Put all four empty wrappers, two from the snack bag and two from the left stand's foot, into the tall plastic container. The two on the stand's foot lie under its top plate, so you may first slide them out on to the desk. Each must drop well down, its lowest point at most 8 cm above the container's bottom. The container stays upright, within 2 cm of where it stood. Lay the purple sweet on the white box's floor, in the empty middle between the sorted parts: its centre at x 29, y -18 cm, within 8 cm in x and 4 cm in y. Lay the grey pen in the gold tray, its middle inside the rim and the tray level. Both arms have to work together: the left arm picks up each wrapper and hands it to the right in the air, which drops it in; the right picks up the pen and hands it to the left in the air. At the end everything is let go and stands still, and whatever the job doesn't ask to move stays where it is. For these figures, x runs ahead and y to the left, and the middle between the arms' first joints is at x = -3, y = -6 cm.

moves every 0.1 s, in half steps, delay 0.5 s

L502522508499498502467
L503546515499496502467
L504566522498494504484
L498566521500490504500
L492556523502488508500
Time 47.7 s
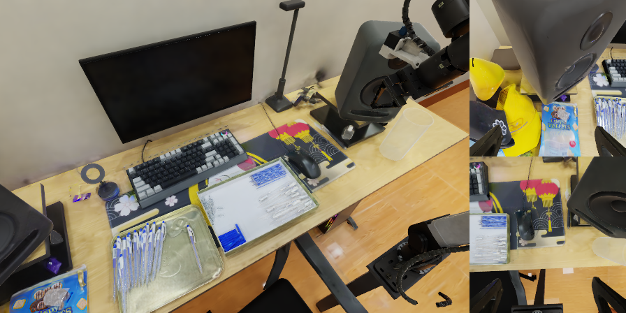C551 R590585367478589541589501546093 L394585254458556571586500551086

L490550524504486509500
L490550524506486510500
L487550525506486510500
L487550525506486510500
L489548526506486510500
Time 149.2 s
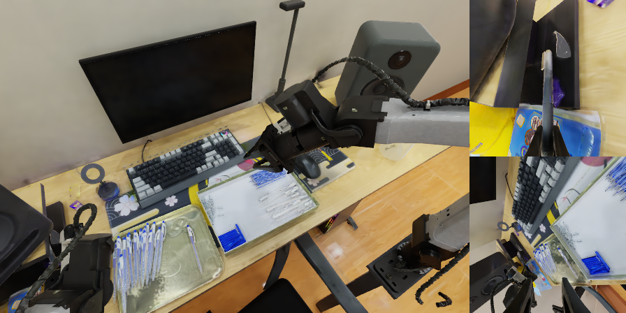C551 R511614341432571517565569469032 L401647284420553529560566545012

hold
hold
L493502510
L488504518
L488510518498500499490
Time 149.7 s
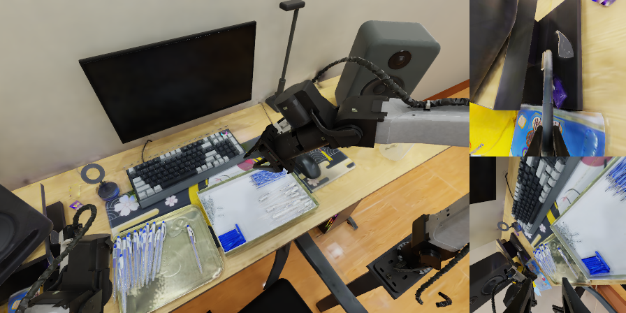C551 R511614341432571517565569469032 L400647283420552528559567545012

L493508521498502499490
L499508520
L502510517499502497490
L502508513
L503506511
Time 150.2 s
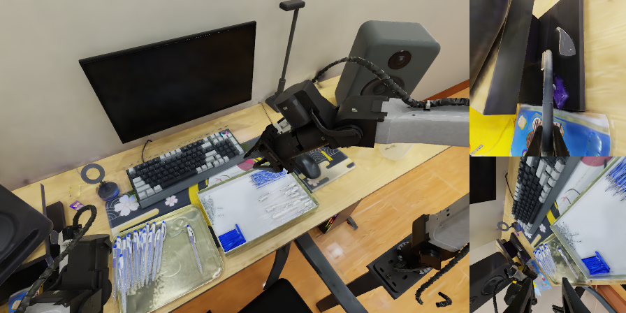C551 R511614341432571517565569469032 L398649283419553525558569543012

L505506507498504495490
L507506508498504495490
L507506508498504495490
L505506507498504495490
L511506513498504495490
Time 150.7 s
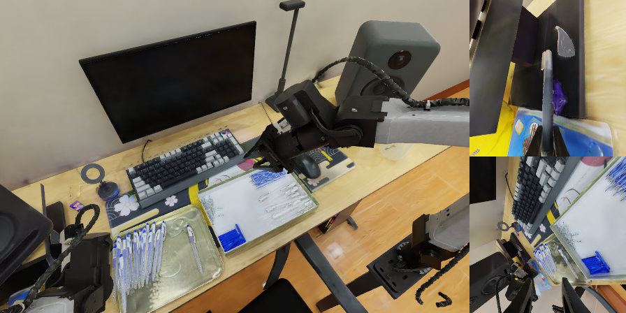C551 R511614341432571517565569469032 L397650284418551525557570544012

L517506516498504495490
L520506518
L524506515
L526506514497502494490
L526504514495502493490
L526502511492500489490
L524502510492500489490
L525502509490500488490
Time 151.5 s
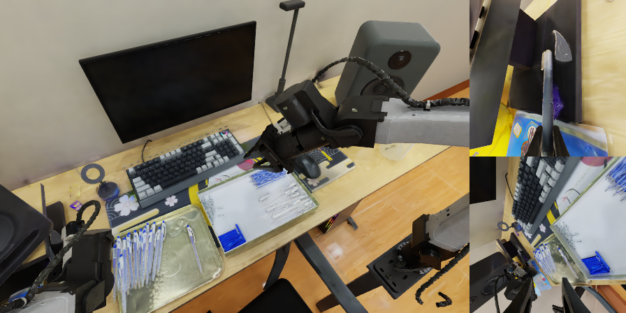C551 R511614341432571517565569469032 L398650287418552525558569543012

L523502508490500488490
L525502509490502488490
L526502507492502489490
L526502507492502489490
L526502507491502491490
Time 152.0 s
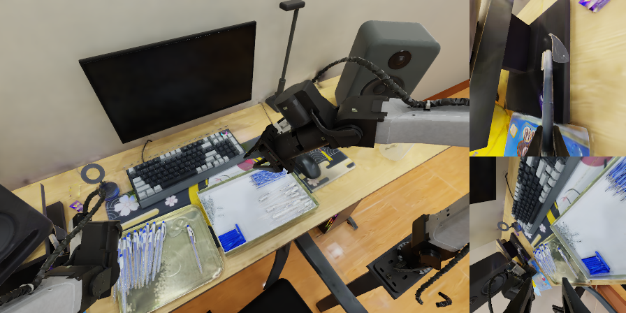C551 R511614341432571517565569469032 L401649290420556524560568542012

L522504505493502492490
L522504505493500492490
L522502505493500492490
L520496504498500492490
L518492500499502493490
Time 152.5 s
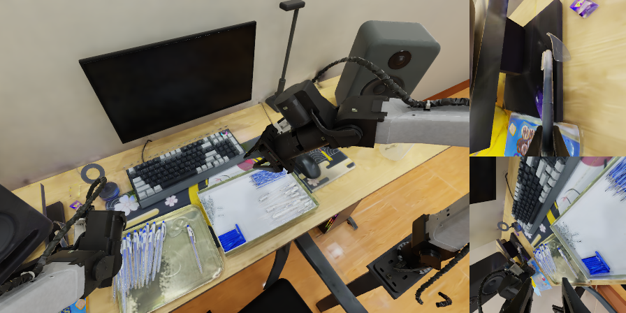C551 R511614341432571517565569469032 L403647293423560522563567539012

L513494498
L510494498
L510494498
L510494498
L510494498
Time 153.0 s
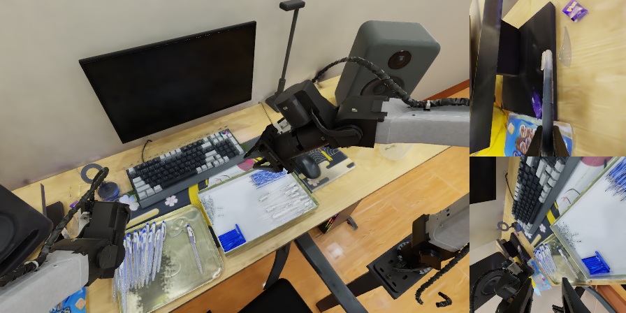C551 R511614341432571517565569469032 L405647295425562521565566538012

L510494498
L510494498
L510494498
L504492500
L499488502
L494484506507498504490
L494486506507498504490
L494490506506498506490
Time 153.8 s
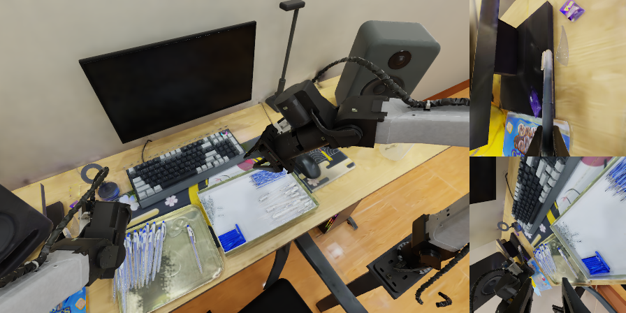C551 R511614341432571517565569469032 L407647294427565520567565536012

L494494506504498505490
L495494504504498505490
L496496503
L496498500
hold
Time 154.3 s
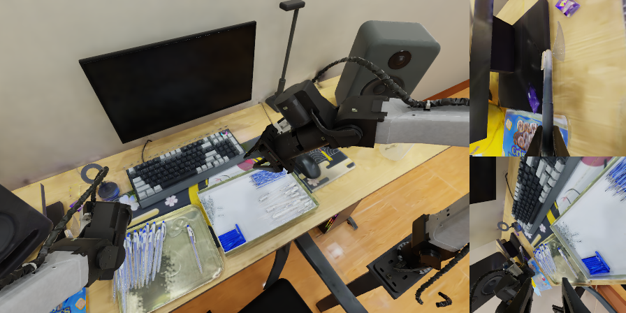C551 R511614341432571517565569469032 L407647294427565521568564536012

hold
hold
L499504497
L501504498
L501504498
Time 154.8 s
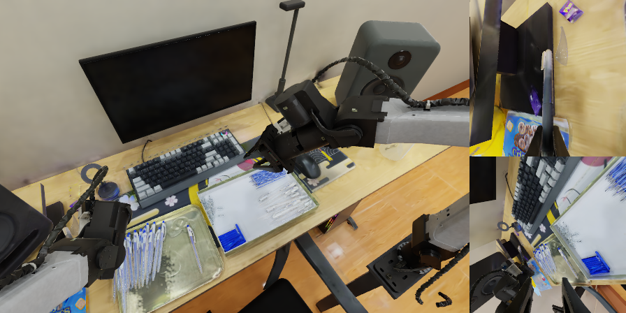C551 R511614341432571517565569469032 L407646295426563522566564538012

L501504498
L499504497
L498504508506496492490
L495506518516492486490
L496508529525490479490
L494508537532488474490
L495508538532488474490
L498508538528490477490
L502506530521494482490
L503506524514498487490
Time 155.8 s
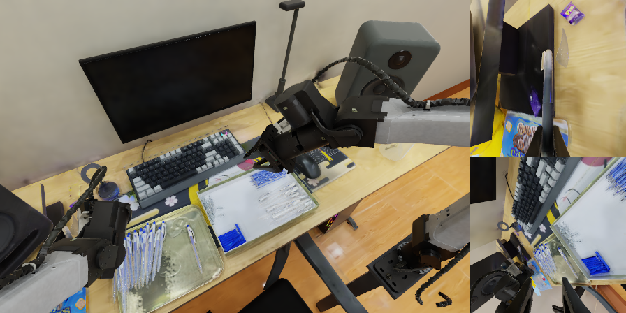C551 R511614341432571517565569469032 L406646296427564523567561543012

L505516516506500489490
L502522513500500491490
L502532508497500494490
L502542505492500494490
L502536505494500494490
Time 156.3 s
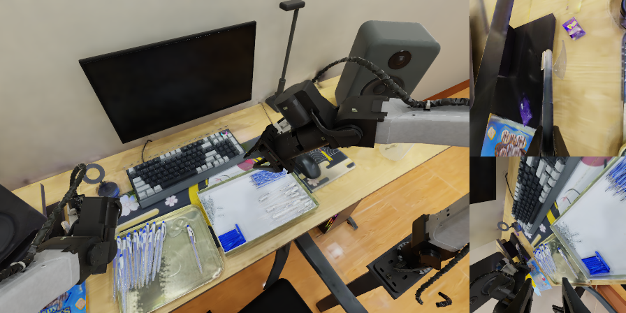C551 R511614341432571517565569469032 L405646299431567528569548555012

L501526507497500494490
L502514510501500494490
L502512510
L502512510
L502512510
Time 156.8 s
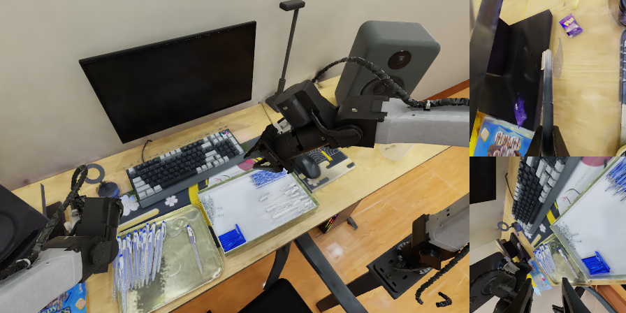C551 R511614341432571517565569469032 L405650299432569526569548554012

L508512506
L516510500
L522506496
L528506494
L532506492496500500490
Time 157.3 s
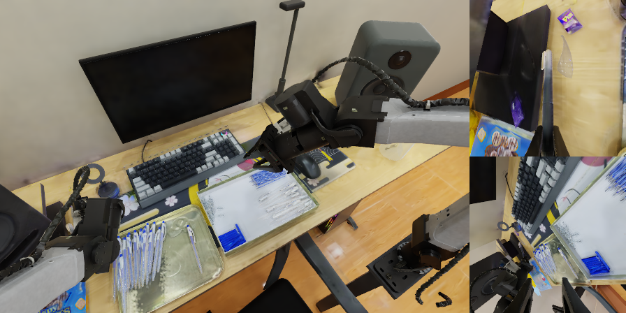C551 R511614341432571517565569469032 L406650300433569526570547554012

L532506490
L532506487493498501490
L529506484493498501490
L522498484495498502490
L516490486498498504490
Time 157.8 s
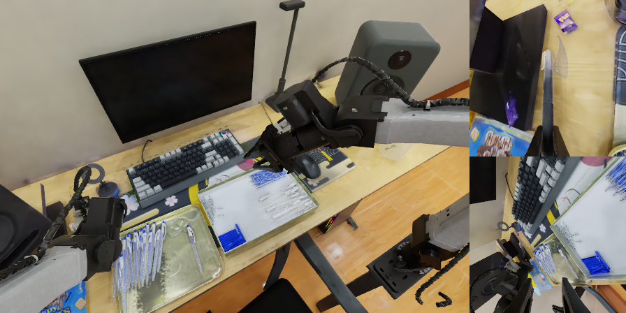C551 R511614341432571517565569469032 L408651301434570527570545556012

L510482490501498503490
L506472492504500502490
L504472493
L503474495
L503476495
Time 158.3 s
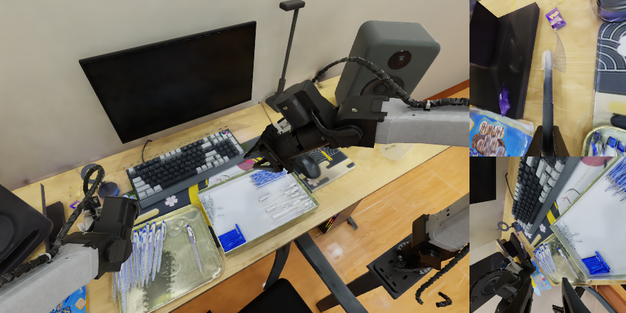C551 R511614341432571517565569469032 L413651300434570527570544557012

L504480493
L504480493
L504480493
L503482495
L501490494
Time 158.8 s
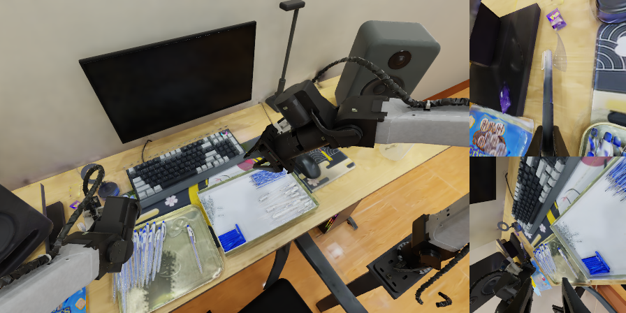C551 R511614341432571517565569469032 L413650300434570527570543557012

L499500493
L497504494
L498504495
L497504496
hold
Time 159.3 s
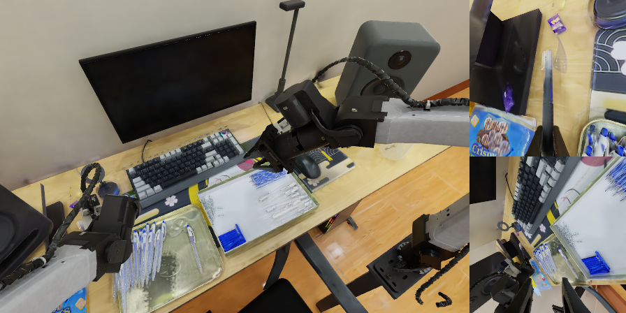C551 R511614341432571517565569469032 L414647300434570529570542558012

hold
hold
hold
hold
L494494477501496503490
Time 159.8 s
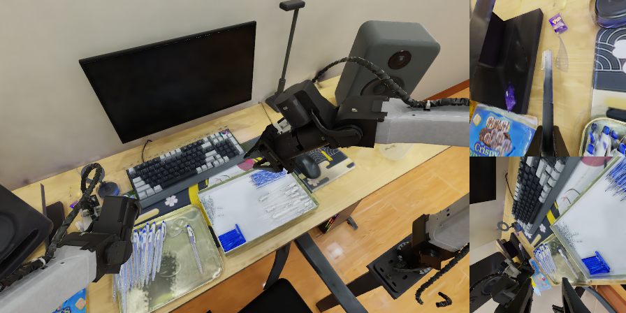C551 R511614341432571517565569469032 L414647300434569528570543557012

L490488454503492504490
L485478438504490505490
L484468437509488505490
L484470437509486505490
L483478434507486504490
L489488453504490502490
L491498457503492504490
L491504461504492502490
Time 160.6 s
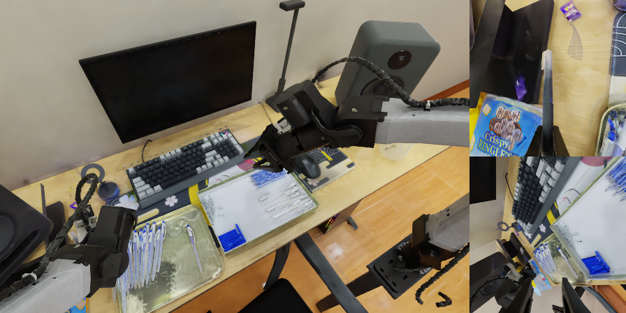C551 R511614341432571517565569469032 L412645289431568526566545560012

L492508460504492502490
L494500477506494501490
L495498484506494501490
L496500486506496501490
L497504485506496501490
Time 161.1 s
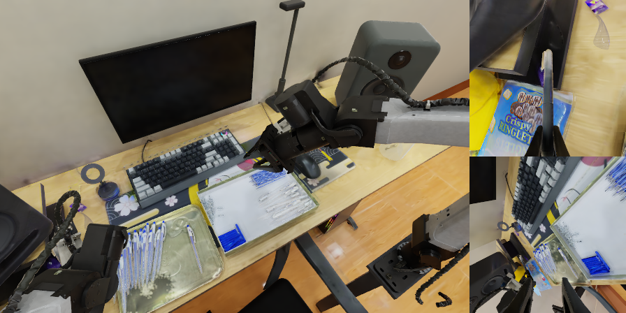C551 R511614341432571517565569469032 L411644280429566523563545563012

L496504486504496500490
L497502489506496501490
L497502489506496501490
L497502489506498501490
L498500495
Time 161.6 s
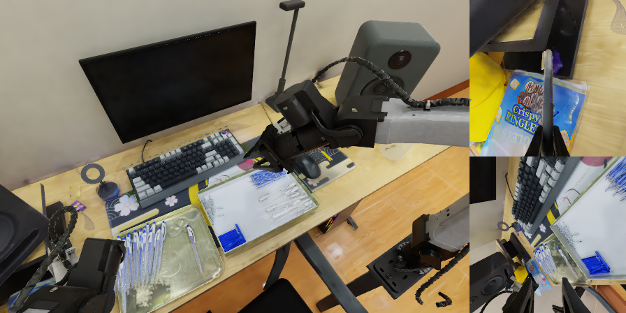C551 R511614341432571517565569469032 L410645274428565522561546565012

hold
L500496504
L498496504
L498496504
hold
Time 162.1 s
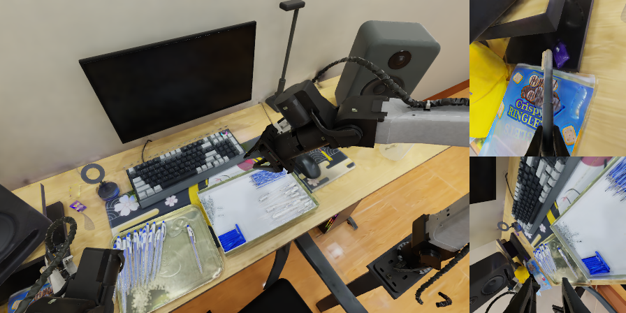C551 R511614341432571517565569469032 L410647271427565522560545566012

hold
hold
hold
L498506499496498500490
L496514498493498501490
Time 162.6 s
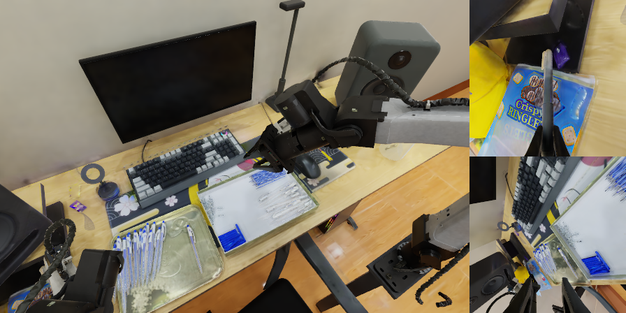C551 R511614341432571517565569469032 L409646272427564523560544566012

L495522497491500500490
L495528497487500500490
L495524497488500501490
L495518497489500499490
L496512500493500501490
L497510501494500499490
L497510501494502499490
L497510501494502499490
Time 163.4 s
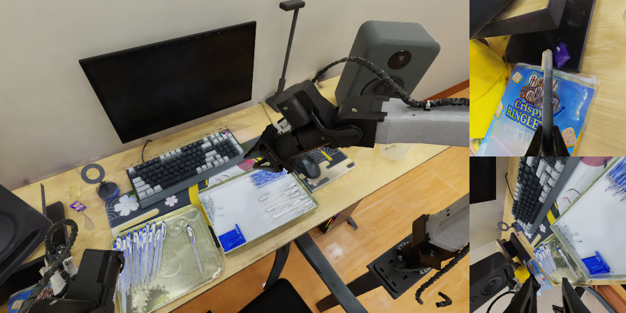C551 R511614341432571517565569469032 L409648271427565521559546566012

L504508509494502499490
L510508515494504499490
L516506520496506498490
L521506520497508496490
L524506524497508496490
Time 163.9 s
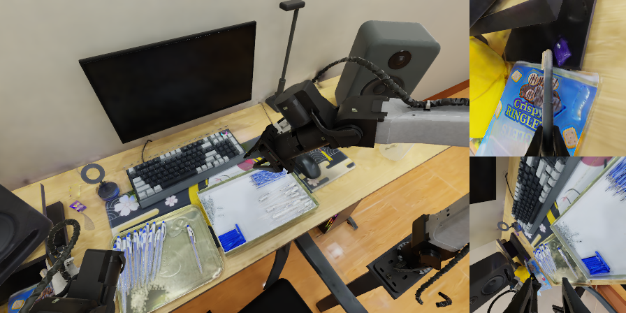C551 R511614341432571517565569469032 L409649271426565520559547566012

L524504527497510496490
L526504528497510496490
L525504525497508496490
L525504525497508496490
L525504525497508496490
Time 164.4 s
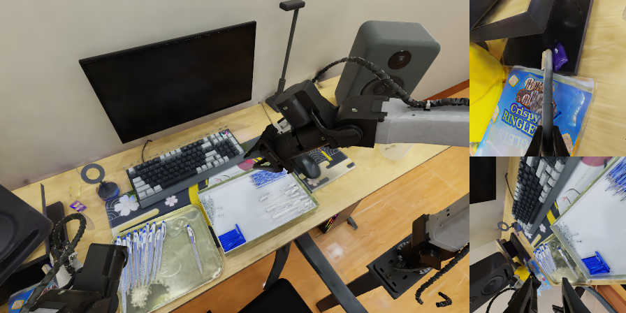C551 R511614341432571517565569469032 L409649275426564521559548565012

L524504522497508496490
L524506522496508495490
L518506517496508495490
L518504514497506496490
L518504512498506495490
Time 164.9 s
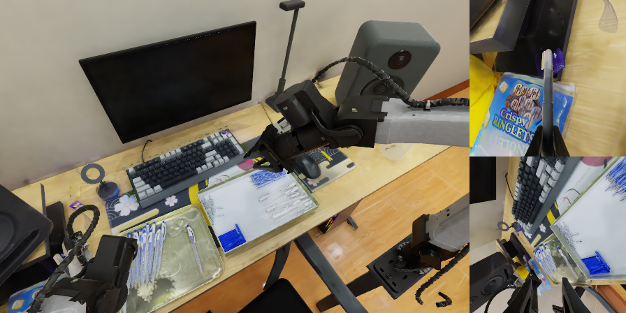C551 R511614341432571517565569469032 L412649280426564524561548563012

L521502516498508495490
L519496515500506496490
L516492513503506495490
L513494509500504496490
L512498504
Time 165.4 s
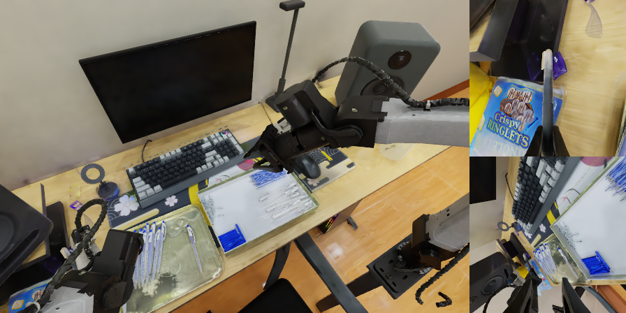C551 R511614341432571517565569469032 L414649283427564525563548561012

L512498504
L512498504
L512498504
L512498504
L510500503
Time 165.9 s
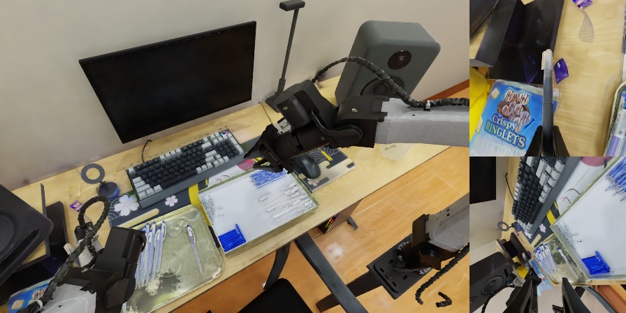C551 R511614341432571517565569469032 L415648285428564527564547561012

L505500503
hold
L502496501
hold
hold
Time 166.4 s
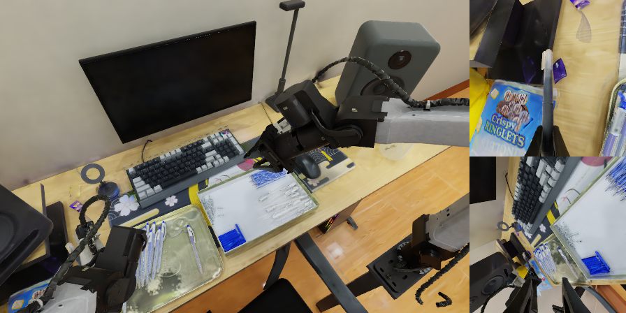C551 R511614341432571517565569469032 L416648285429565527565547560012

hold
L499496502
L499496502
hold
L501492498506496489490
L502488496510492478490
L503486495512486470490
L502488492513484464490
L502492488513480459490
L504494484511480454490
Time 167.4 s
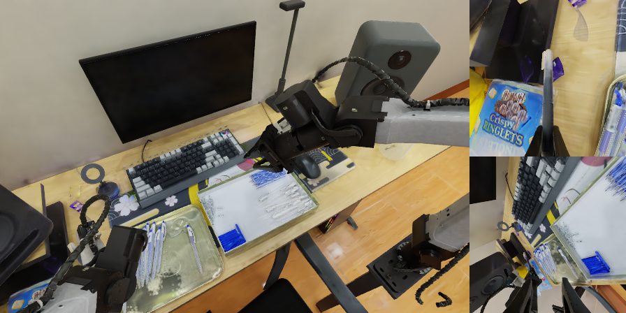C551 R511614341432571517565569469032 L417647285431566528567545560012

L506498489507484465490
L506504494503490477490
L507512495499496488490
L504512493499496493490
L499516493496496495490
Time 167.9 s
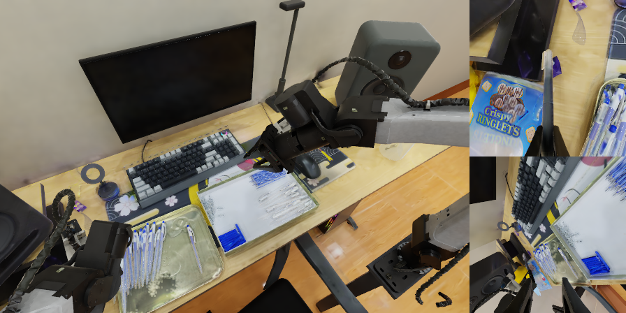C551 R511614341432571517565569469032 L418643284442576529568526568012

L498524492495496497490
L496534491489498499490
L497542489487498500490
L497540489487498500490
L496530491491498500490
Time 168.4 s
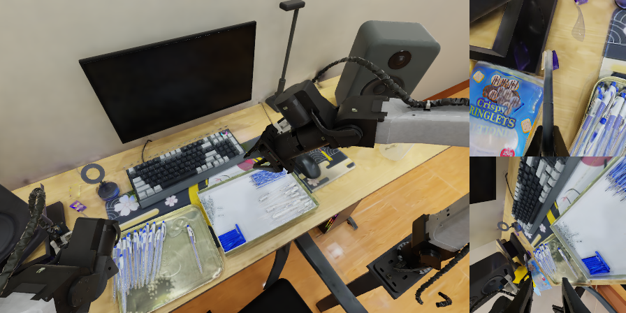C551 R511614341432571517565569469032 L419643284449581529568519571012

L495522493494498499490
L495518493496498500490
L495520493494498499490
L495520493496498500490
L499518502
